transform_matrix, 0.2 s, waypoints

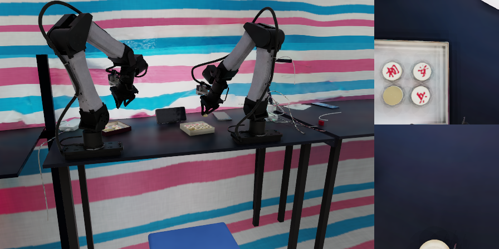R 292 -186 49, 48 21 -85, 39 -92 0, 24. L 245 206 117, 52 18 -83, 47 -87 11, 31. Camera -940 205 377, 93 -23 -29, -24 -97 0
right matrix: 0.784 0.388 0.484 0.292 0.329 -0.921 0.207 -0.186 0.526 -0.003 -0.850 0.049; gripper: 0.024
left matrix: 0.710 0.473 0.522 0.245 0.451 -0.874 0.179 0.206 0.541 0.108 -0.834 0.117; gripper: 0.031

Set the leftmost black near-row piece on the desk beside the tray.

right matrix: 0.798 0.382 0.467 0.293 0.331 -0.924 0.191 -0.189 0.505 0.002 -0.863 0.033; gripper: 0.018
left matrix: 0.709 0.473 0.522 0.245 0.451 -0.874 0.180 0.206 0.542 0.108 -0.834 0.117
